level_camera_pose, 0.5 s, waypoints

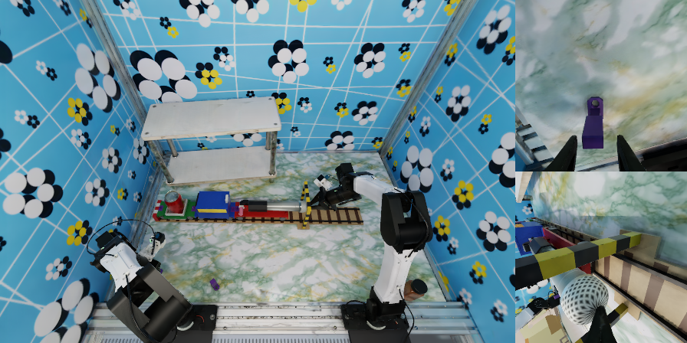R 202 818 491, -76 65 1, 65 76 -2, 0. L -371 836 245, 5 99 12, 94 -1 -34, 39. Camera 894, -1 77 64, 100 1 0
R550704373424565501565576498000 L407709311505599512594499466039

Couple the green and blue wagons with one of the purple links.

R551704373424565502565576499000 L407711312504599513595500467039
